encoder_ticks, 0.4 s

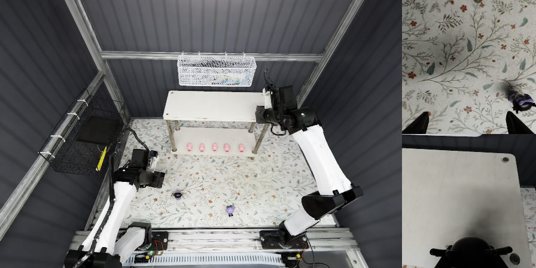R joints 19 95 117 -62 11 9, 420 -201 373, 77 5 -63, 6 -100 -1, 36. L joints -6 58 50 -57 3 7, 231 277 143, 41 -9 -91, -22 -98 0, 82. Camera -118 70 885, 64 -1 -77, -1 -100 1
2260,3128,3384,1340,2179,2156,36,1984,2710,2620,1395,2083,2130,82

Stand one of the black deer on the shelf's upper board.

2259,3114,3329,1435,2233,2172,30,1984,2710,2620,1395,2083,2130,82
